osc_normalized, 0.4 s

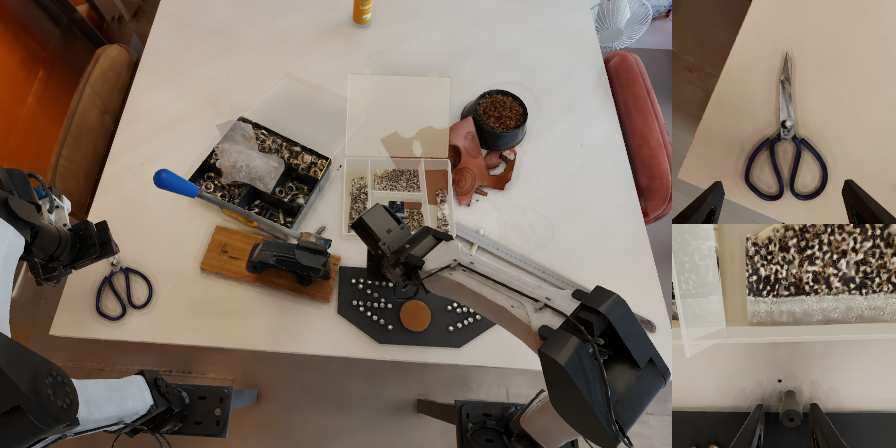R 284 -78 21, 26 1 -97, 0 -100 -1, 33. L 244 476 92, 11 8 -99, 49 -87 -1, 85. Camera 58 25 779, 38 1 -93, 5 -100 1

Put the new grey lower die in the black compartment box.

[0.001, 0.002, 0.000, 0.000, 0.000, 0.000, 0.29, 0.000, 0.000, 0.000, 0.000, 0.000, 0.000, -0.80]
